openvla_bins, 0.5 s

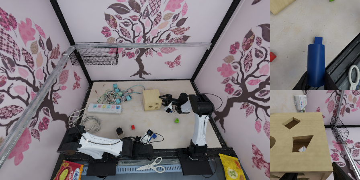R 215 81 938, -98 -16 15, -1 -66 -75, 60. L 72 340 717, 45 11 88, 74 50 -44, 28. Camera 884, -1 -65 -76

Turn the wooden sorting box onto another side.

128 128 128 128 128 127 46 128 128 128 128 128 128 0
